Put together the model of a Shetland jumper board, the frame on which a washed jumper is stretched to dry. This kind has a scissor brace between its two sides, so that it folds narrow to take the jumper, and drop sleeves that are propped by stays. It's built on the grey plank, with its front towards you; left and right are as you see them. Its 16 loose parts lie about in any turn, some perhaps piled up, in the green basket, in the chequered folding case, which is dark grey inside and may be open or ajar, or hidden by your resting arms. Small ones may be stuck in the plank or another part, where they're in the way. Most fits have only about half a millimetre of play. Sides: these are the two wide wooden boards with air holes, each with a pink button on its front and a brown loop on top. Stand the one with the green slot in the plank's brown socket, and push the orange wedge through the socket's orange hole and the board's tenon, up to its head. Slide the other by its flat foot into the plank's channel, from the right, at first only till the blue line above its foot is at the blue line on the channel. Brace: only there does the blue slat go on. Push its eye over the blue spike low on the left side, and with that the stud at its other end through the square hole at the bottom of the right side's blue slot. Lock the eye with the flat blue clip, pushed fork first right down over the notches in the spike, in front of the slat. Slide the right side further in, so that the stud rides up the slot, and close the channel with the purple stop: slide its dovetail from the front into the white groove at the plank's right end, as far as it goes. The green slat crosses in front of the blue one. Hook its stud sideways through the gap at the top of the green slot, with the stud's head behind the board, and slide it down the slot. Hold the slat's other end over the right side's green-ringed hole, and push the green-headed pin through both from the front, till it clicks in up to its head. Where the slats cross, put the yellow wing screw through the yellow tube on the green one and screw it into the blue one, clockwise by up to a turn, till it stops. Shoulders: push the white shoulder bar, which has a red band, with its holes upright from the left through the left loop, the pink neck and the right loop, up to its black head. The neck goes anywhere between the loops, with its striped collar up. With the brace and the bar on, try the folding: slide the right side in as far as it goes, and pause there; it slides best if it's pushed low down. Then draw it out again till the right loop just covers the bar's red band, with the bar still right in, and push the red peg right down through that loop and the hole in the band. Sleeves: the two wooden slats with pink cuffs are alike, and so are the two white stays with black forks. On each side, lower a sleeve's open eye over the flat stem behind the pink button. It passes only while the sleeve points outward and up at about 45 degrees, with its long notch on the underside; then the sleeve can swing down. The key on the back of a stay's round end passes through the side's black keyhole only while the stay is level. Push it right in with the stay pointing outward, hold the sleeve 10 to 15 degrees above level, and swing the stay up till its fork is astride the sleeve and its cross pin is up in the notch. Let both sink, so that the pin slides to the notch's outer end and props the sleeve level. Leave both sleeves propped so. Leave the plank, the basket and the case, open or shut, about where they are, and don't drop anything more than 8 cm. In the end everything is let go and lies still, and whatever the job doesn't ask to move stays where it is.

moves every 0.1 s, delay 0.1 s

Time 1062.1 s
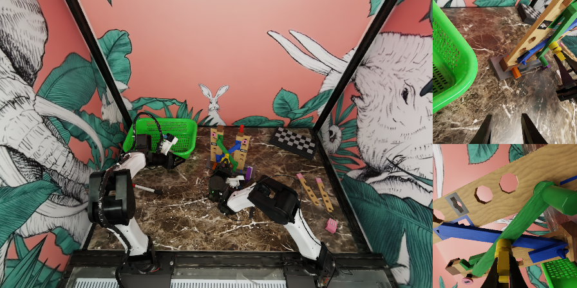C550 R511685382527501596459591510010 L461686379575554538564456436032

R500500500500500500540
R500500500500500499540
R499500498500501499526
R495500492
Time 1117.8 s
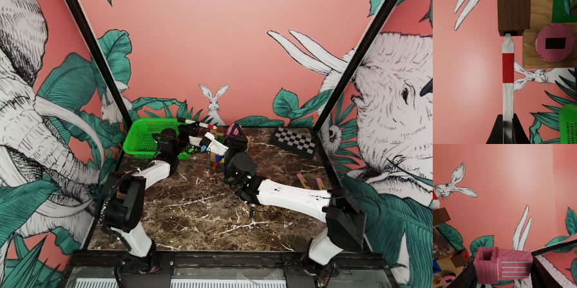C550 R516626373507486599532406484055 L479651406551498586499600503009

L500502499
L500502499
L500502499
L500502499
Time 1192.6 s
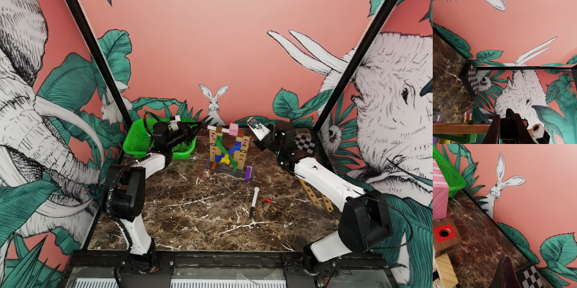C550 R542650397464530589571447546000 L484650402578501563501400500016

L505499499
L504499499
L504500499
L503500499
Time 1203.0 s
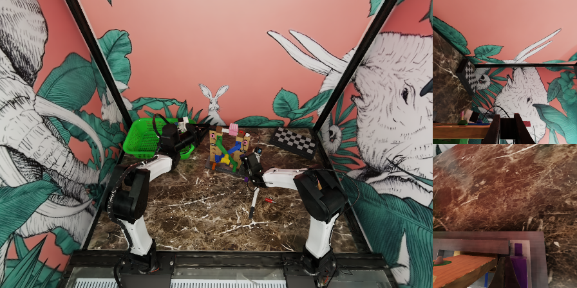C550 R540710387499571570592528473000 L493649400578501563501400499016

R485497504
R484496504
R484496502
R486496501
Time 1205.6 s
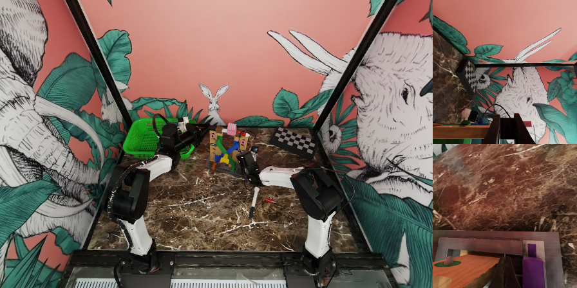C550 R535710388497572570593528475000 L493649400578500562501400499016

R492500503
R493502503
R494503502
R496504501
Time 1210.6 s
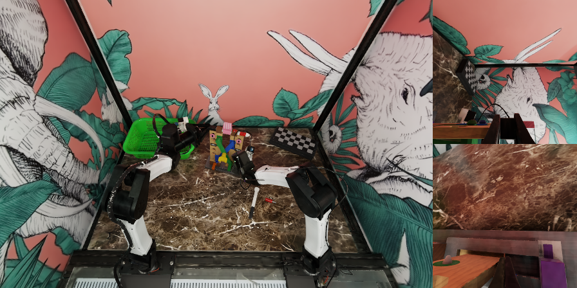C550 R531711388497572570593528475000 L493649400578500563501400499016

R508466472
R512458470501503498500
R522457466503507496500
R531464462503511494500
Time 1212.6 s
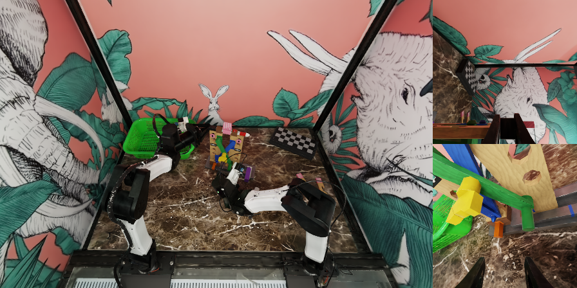C550 R508698369488545589579558481044 L493649400578500563501400499016

R536504518502512490500
R534502515502511490500
R532500512502510491500
R531500512502510491500
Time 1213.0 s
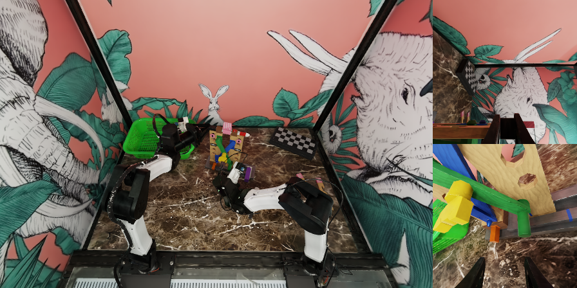C550 R509699371489544589579558481044 L493649400578500563501400499016

R532501511501511490500
R533502511501511490500
R530502509501510491500
R522501505501508492500
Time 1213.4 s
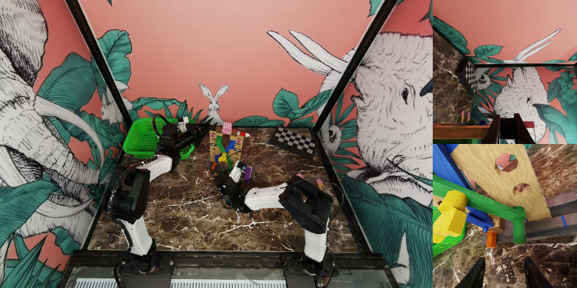C550 R513699374495544590580555478044 L493649400578500563501400499016

R514500501501505495500
R508500499500503497500
R504499499
R502499499
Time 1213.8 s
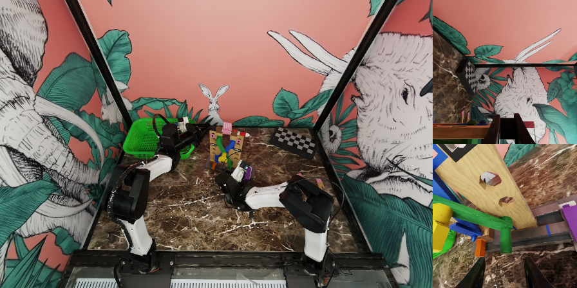C550 R517700374501544590582551474044 L493649400578500563501400499016

R500498500
R499498500
R499498500
R499497500
R499498500
R499498500
R499498500
R499498500
R499498500
R500502507502499501500
R500505513504499500500
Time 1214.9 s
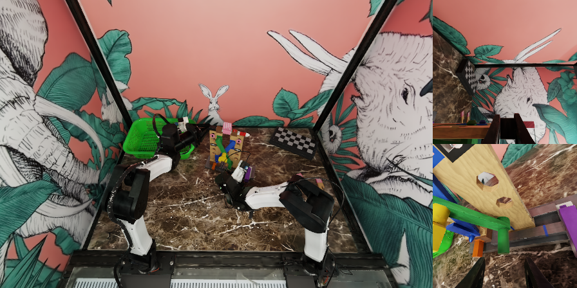C550 R517700374502544590582551474044 L493649400578500563501400499016

R500508517504499500500
R499512512502498498500
R497517509500497497500
R495516508499497497500
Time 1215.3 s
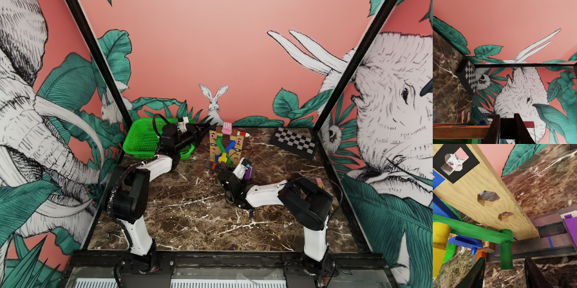C550 R518698379502539592580554475044 L493649400578500563501400499016

R495516509499497497500
R495516510499498497500
R494513510499498498500
R493511511
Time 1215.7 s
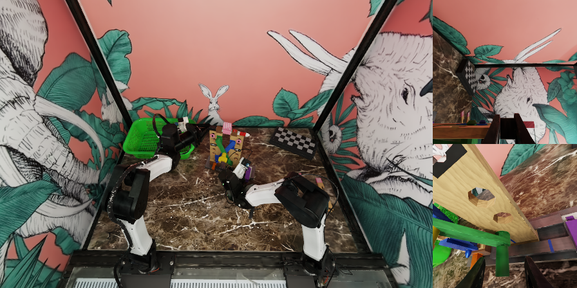C550 R519701381502540592581553475044 L493649400578500563501400499016

R493511511500497498500
R494511509499497498500
R494512506499497498500
R493510504
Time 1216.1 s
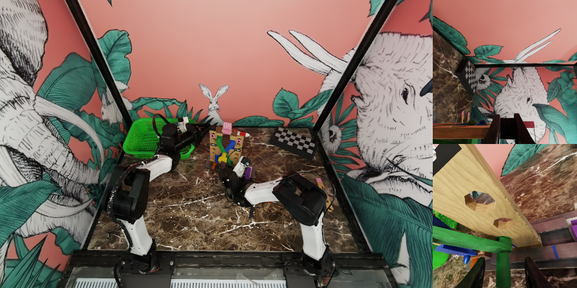C550 R519701383502539592581553476044 L493649400578500563501400499016

R493509503
R493509503
R494510503
R495509502
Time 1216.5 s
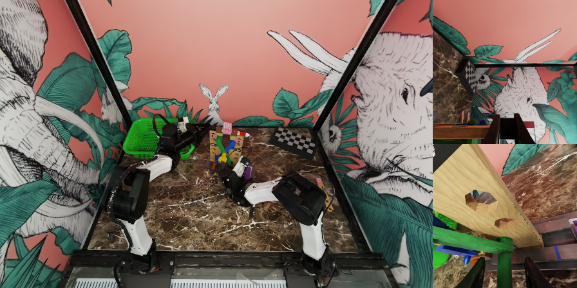C550 R518702383501540592582553477044 L493649400578500563501400499016

R497505501
hold
R499498501
hold
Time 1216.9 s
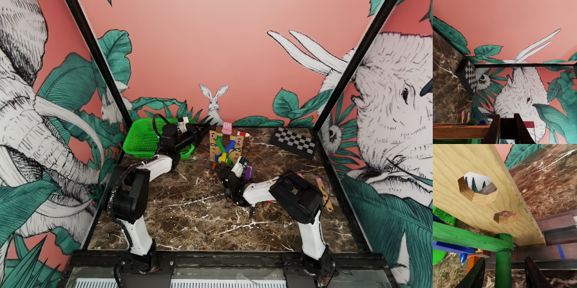C550 R517704384500540592582552477044 L493649400578500563501400499016

hold
hold
R501501499500501500495
R501501499500501500495
R501501499500501500494
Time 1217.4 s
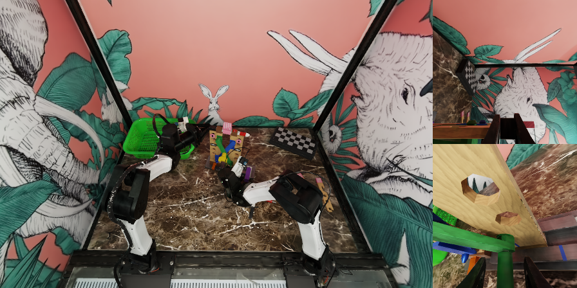C550 R517703384500540592582552477040 L493649400578500563501400499016

R501501499500501500494
R501501499500501500494
R501501499500501500494
R501501500500501500494
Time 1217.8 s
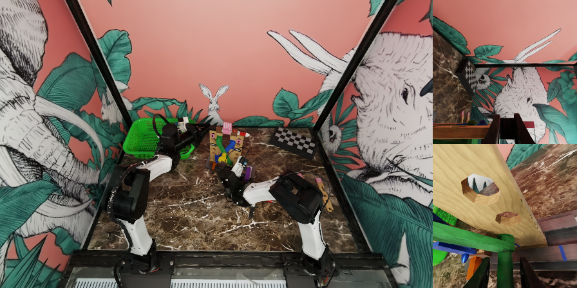C550 R517703384500540592582552477032 L493649400578500563501400499016

R502501500500501500494
R501501500500501499494
R501500500500500500494
R501500500500500500494
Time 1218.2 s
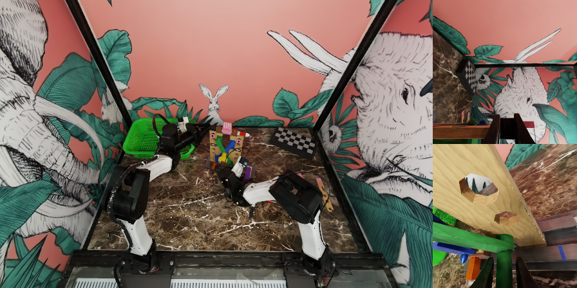C550 R517704384500540592582552477022 L493649400578500563501400499016

R501500500500500500494
R500500499500500500494
R500500499500500500494
R500500500500500500494
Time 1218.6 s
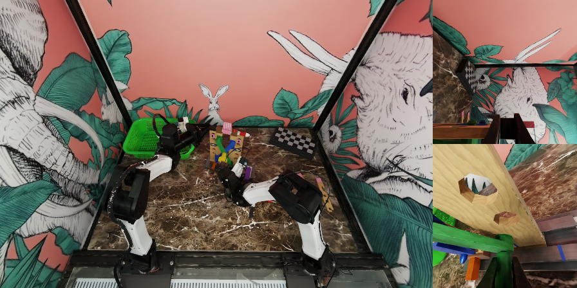C550 R517704384500540592582552477016 L493649400578500563501400499016

R500500500500500500495
R500500500500500500495
R500500500500500500507
hold
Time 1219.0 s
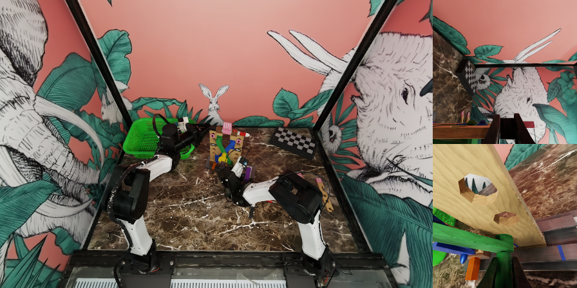C550 R517704384500540592582552477016 L493649400578500563501400499016

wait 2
R501500500
R502500499
R502500499
R503500499
R506500498
R508500497
R511501497
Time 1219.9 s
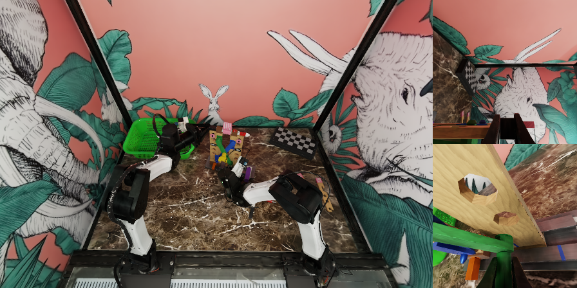C550 R517704384500540592582552477016 L493649400578500563501400499016

R513501496
R515500496
R516501495498499498500
R516501495497499498500
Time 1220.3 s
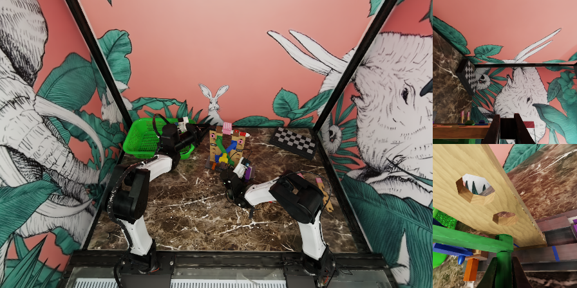C550 R519704383500538592581554477016 L493649400578500562501400499016

R515501495497499498500
R512501496497499497500
R512501496498499497500
R513501495498499497500
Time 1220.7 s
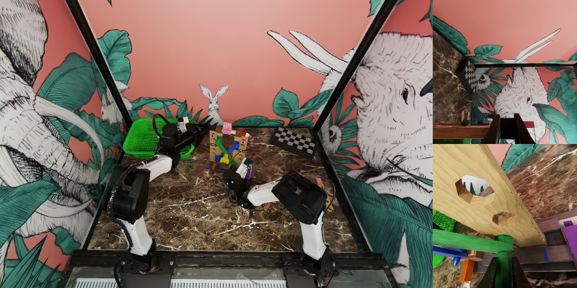C550 R522704383501539592581554477016 L493649400578500562501400499016

R512501495498499497500
R511501496498498497500
R510501496498498498500
R509501496498498498500
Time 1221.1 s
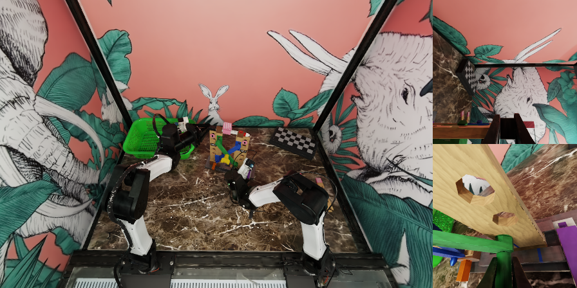C550 R524704382501538592581554477016 L493649400578500562501400499016

R508500497497499498500
R506501497497499497500
R506501497497499497500
R506501497497499498500
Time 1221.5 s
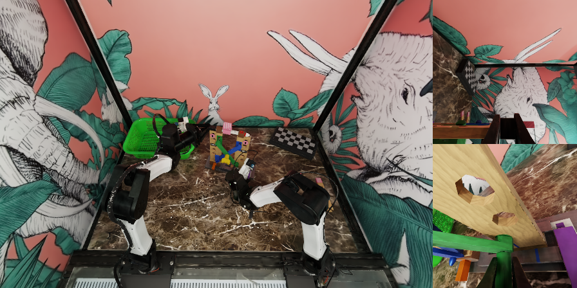C550 R524704382500538592581554477016 L493649400578500562501400499016

R506501497497499498500
R505501497498499498500
R503501498
hold
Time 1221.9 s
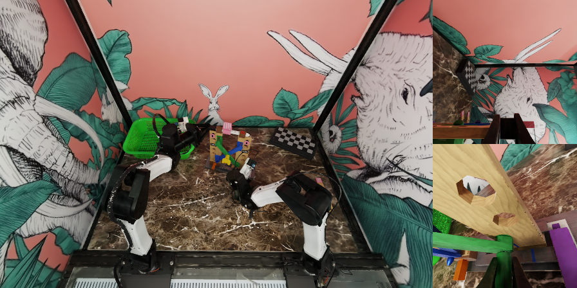C550 R526704381501540592582553476016 L493649400578500562501400499016

hold
hold
L499500500
L497499500
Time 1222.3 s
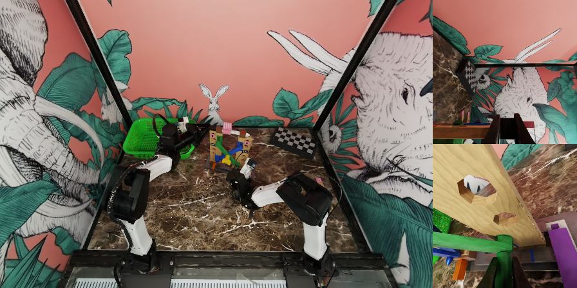C550 R526704381500540592582552477016 L493649400578500562501400499016

R500501499500500500515 L497500500500500500514
R500501499500500500515 L498500500500500500513
R499499501500500500510 L500500499500500500508
R496494503
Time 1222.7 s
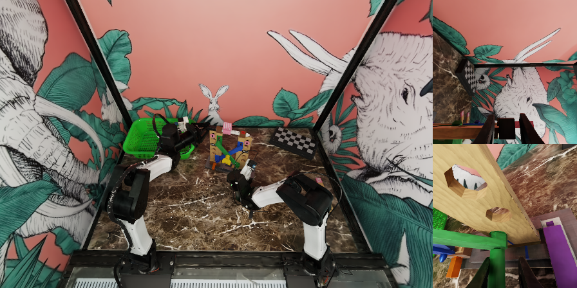C550 R527705380501542591583550476030 L493649400578500562501400499028

R496494503
R496494503
R496490493 L490501495
R495486483502500503500 L483501489
R497482472501500502500 L476501482
R499481463 L472497477
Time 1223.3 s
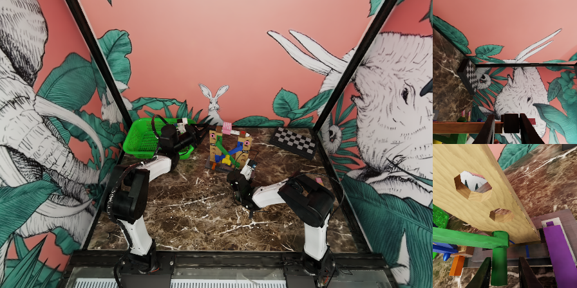C550 R526703379500541591583551477030 L491651399578501562501400500028

R504487466497499494500 L480495482
R510494472494498488500 L491495488
R516500479491496481500 L499495493501501500527
R519505480488494477500 L500497494500501500527
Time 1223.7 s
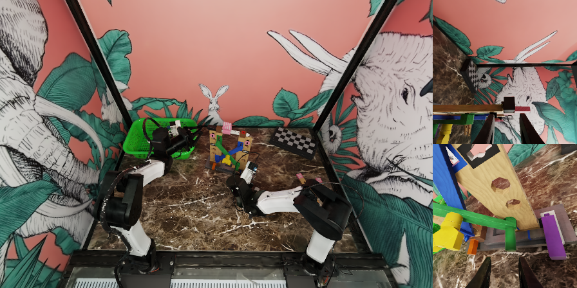C550 R525696370498543590585549479030 L485650395578501563501400499034

R518508480487492474513 L500497494500501500515
R517508481486490474513 L500497495
R515506482485488475507 L500498495
R513503483485487477500 L500499497
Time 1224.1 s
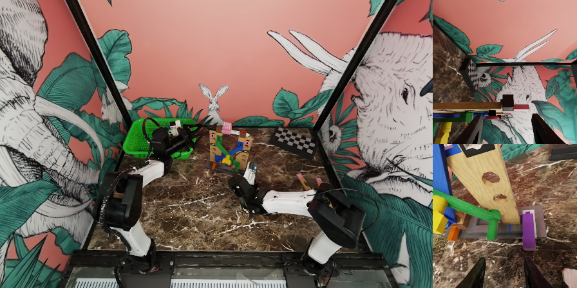C550 R531697365503553585595526480043 L485650394578500562501400499055

R512501483485487478500
R513502483484487478500
R514504483483486478500 L500502501
R514504482483485479500
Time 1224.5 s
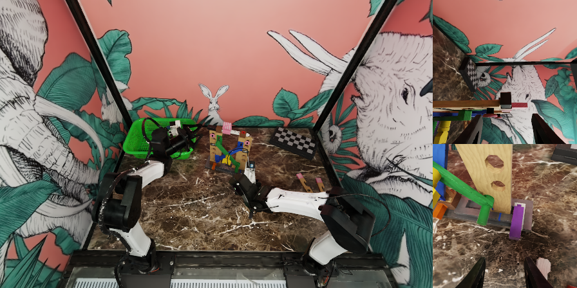C550 R534697360505564577599504490043 L485649394578500562501400498055

R514504481483484480500
R513503481483484481500
R511503481482483482500
R511502482482483483500
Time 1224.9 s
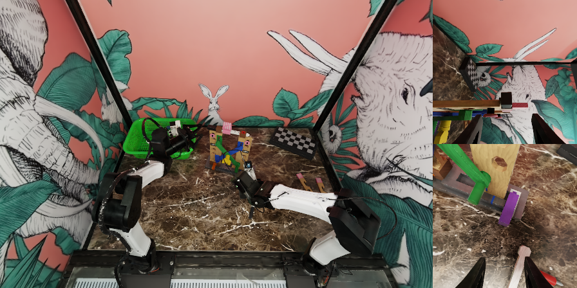C550 R538698355508574567599485506043 L485649394578500562501400499055

R511503481482482483500
R511503481481482484500
R510502481481481485500
R510502483481481486500
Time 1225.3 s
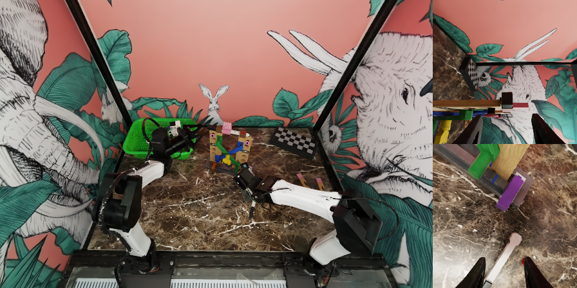C550 R541698351510583555593472525043 L485649394578501562501400499055

R511504483480481486500
R512506483480480486500
R512508484479480486500
R513511484478480486500
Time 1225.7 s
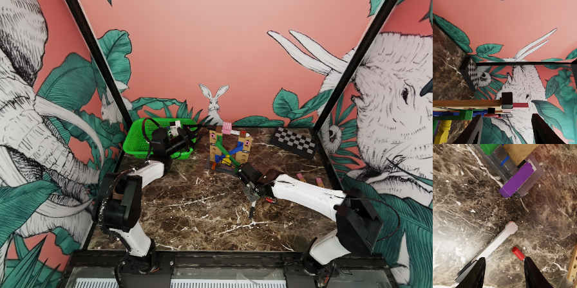C550 R544697348511590543583468545043 L485649394578501562501400499055

R514512486477480486500
R516512487477479487500
R517511488477479488500
R518511488476479489500
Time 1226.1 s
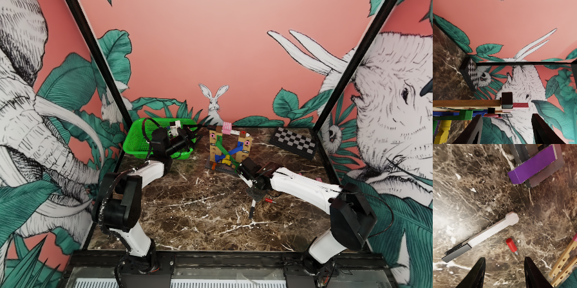C550 R548698346515595529570469564043 L485649394578501562501400499055

R519513489476479490500
R520513489475479491500
R521515489476480492500
R520515489477481493500
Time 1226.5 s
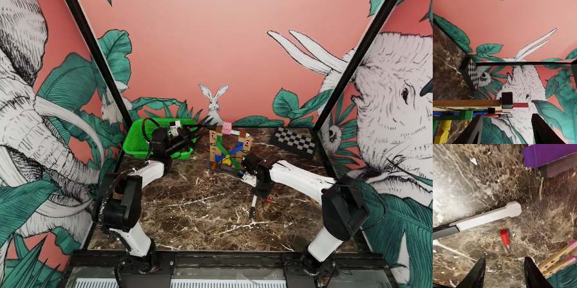C550 R555701346520597512553479582043 L485649394578501562501400499055

R513512489482486495500
R511511489485488497500
R509511490487490498500
R510512491487492498500
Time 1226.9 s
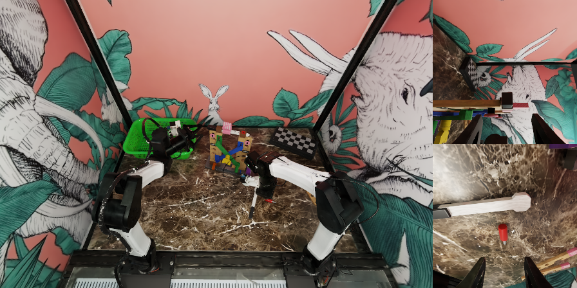C550 R559703346522597504543486589043 L485649394578501562501400499055

R508512490488494498500
R506512490489496498500
R505512490491497498500
R505513490491497498500
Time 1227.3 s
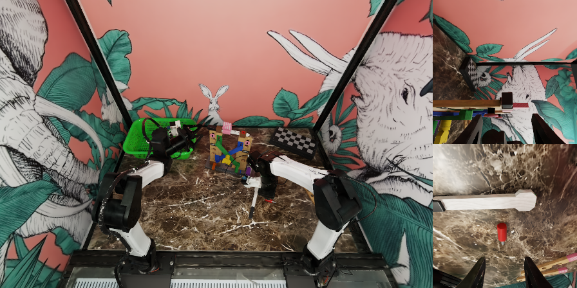C550 R561705346523597500538491592043 L485649394578501562501400499055

R506514490491498498500
R506514490492498498500
R505513489493499499500
R504511489493499499500
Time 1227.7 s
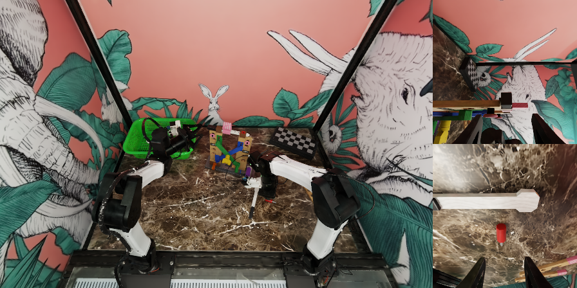C550 R561706346523597499536492593043 L485649394578500562501400499055

R503510488493499499500
R503509489493500499500
R503509489493500499500
R503508490494500498500
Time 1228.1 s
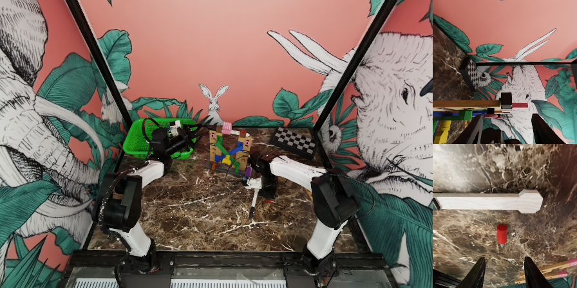C550 R562708345523597498536494593043 L485649394578500562501400499055

R503506491495500498500
R502502494497500499500
R501500496
R500499498
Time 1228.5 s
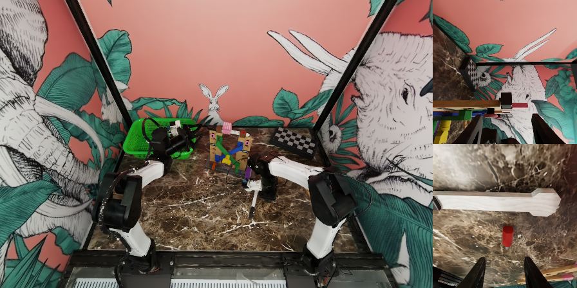C550 R562709344524597494536497593043 L485649394578500562501400499055

hold
hold
hold
hold
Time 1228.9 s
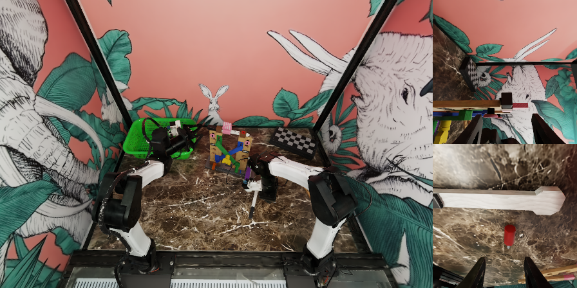C550 R562709343524597493536498593043 L485649394578500562501400499055

hold
R500508503500501498500
R501515506500502497500
R501519508500503497500
R501518509502502498500
R501514508503502499500
R502511508504502500500
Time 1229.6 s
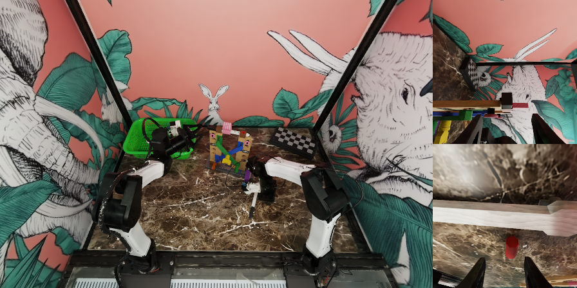C550 R562714343526596489536500593043 L485649394578501562501400499055

R503511506503502499500
R503510506503501499500
R503510506503501499500
R504510506503501499500
